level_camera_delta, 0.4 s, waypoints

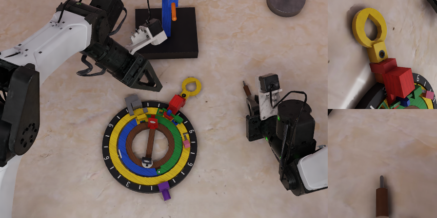R 207 822 360, -24 52 82, 96 0 28, 19. L -24 776 383, 71 66 -24, 43 -68 -59, 30. Camera 845, 0 92 39, 100 0 0

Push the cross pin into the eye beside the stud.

R495503518503500501499 L500500500500500500499
